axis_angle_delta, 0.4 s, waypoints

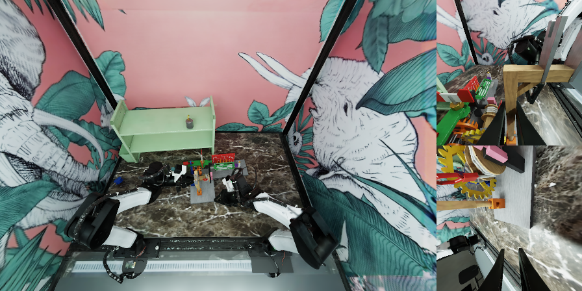R 199 -63 74, 13 71 -70, 3 -70 -71, 20. L 261 45 184, 11 -99 -9, -99 -11 -1, 14. Camera -106 -46 891, 63 -2 -77, -1 -100 2

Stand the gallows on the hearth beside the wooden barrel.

right position: 0.0 0.0 0.0; gripper: 2.0
left position: -0.1 0.0 -1.4; rotation: 0.64 0.76 0.13 0.8; gripper: 1.0
